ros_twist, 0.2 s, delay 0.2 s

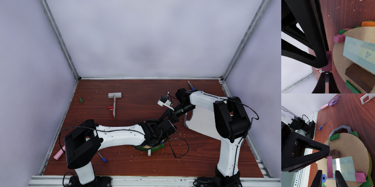R 283 -41 130, -32 85 -41, 76 -2 -64, 20. L 269 6 128, 77 -1 -63, -63 0 -77, 7. Camera -155 47 862, 66 2 -75, 1 -100 -2

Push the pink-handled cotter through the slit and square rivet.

right_twist: {linear: {x: 0.002, y: 0.000, z: -0.002}, angular: {x: 0.00, y: 0.00, z: 0.00}}
right_gripper: {position: 0.019}
left_twist: {linear: {x: 0.000, y: 0.000, z: 0.000}, angular: {x: 0.00, y: 0.00, z: 0.00}}
left_gripper: {position: 0.000}
